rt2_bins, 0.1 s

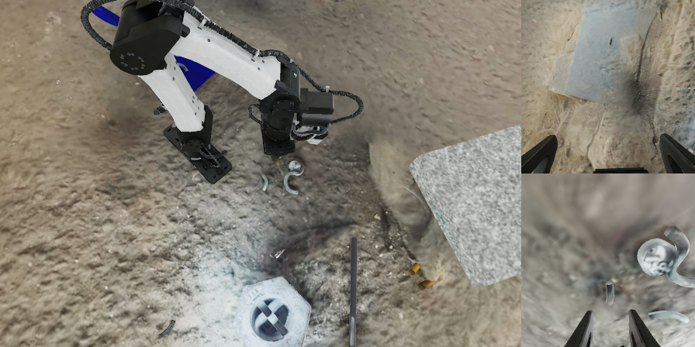R -136 -258 36, 2 -1 -100, 60 80 0, 32. L 280 439 308, 46 -2 -89, -2 -100 1, 94. Camera 151 -13 772, -27 -28 -92, -72 69 0

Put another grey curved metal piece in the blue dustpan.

0 128 127 124 128 128 125 170 128 128 128 128 128 128 0
